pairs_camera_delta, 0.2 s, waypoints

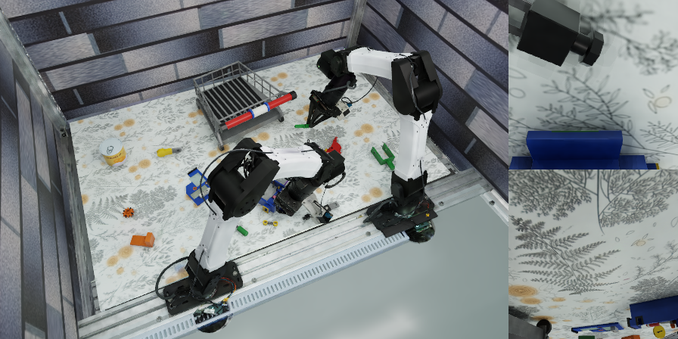R 182 -149 1179, -48 71 52, 40 70 -59, 12. L 92 95 1069, -28 41 87, -60 64 -49, 65. Camera 955, 0 -59 -81

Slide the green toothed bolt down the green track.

R: position x=+1 y=+0 z=+0 rotation rx=+0.2 ry=+0.1 rz=+0.1 grip=-4 | L: position x=+2 y=-5 z=+5 rotation rx=+1.3 ry=+0.6 rz=+0.3 grip=+1
